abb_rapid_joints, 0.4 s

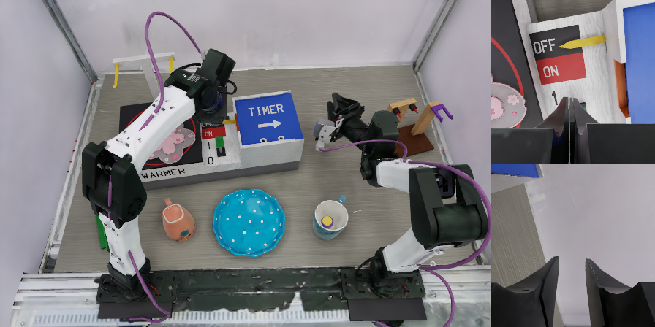R joints 4 89 34 51 -33 -74, 434 -209 196, 79 61 -4, 21 -22 95, 25. L joints -31 108 103 -55 -15 -24, 397 105 182, 55 -2 -83, -5 -100 -1, 0. Camera -193 7 938, 51 2 -86, -1 -100 -3
T_ROB_R: MoveAbsJ [3.7,88.9,34.2,51.4,-33.3,-74.2], vmax, fine, tool0;
T_ROB_R: g_MoveTo 25.1;
T_ROB_L: MoveAbsJ [-31.4,108.5,103.2,-55.1,-15.5,-23.5], vmax, fine, tool0;
T_ROB_L: g_MoveTo 0.0;

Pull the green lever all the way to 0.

T_ROB_R: MoveAbsJ [2.3,93.9,26.3,66.1,-43.1,-85.9], vmax, fine, tool0;
T_ROB_R: g_MoveTo 24.5;
